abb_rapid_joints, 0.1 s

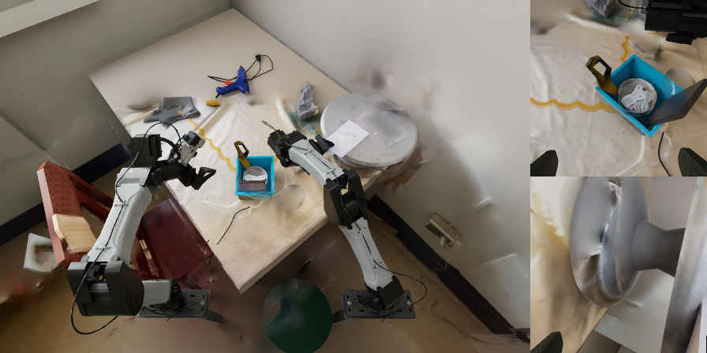R joints 32 146 131 -78 61 4, 487 -182 117, 43 -76 -48, 24 -41 88, 92. L joints 1 79 68 -36 36 32, 365 215 248, 55 -58 -59, -72 -69 1, 91. Camera -100 7 960, 50 2 -86, 0 -100 -3
T_ROB_R: MoveAbsJ [31.9,146.0,130.5,-78.3,61.2,4.2], vmax, fine, tool0;
T_ROB_R: g_MoveTo 92.2;
T_ROB_L: MoveAbsJ [0.9,79.2,67.8,-36.1,36.5,31.9], vmax, fine, tool0;
T_ROB_L: g_MoveTo 91.2;

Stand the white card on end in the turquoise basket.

T_ROB_R: MoveAbsJ [33.2,142.9,127.9,-76.5,61.0,1.1], vmax, fine, tool0;
T_ROB_R: g_MoveTo 54.2;
T_ROB_L: MoveAbsJ [1.0,79.4,68.0,-36.3,37.0,31.9], vmax, fine, tool0;
T_ROB_L: g_MoveTo 92.2;
